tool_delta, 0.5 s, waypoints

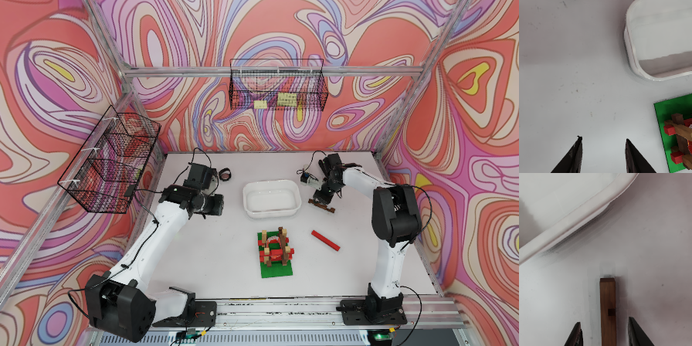R 247 831 548, -27 95 17, 50 -1 87, 34. L -152 681 415, 17 88 44, 98 -12 -14, 33. Camera 885, 0 77 64, 100 0 0

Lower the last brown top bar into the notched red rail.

R506502509503503496500 L500500500500500500501
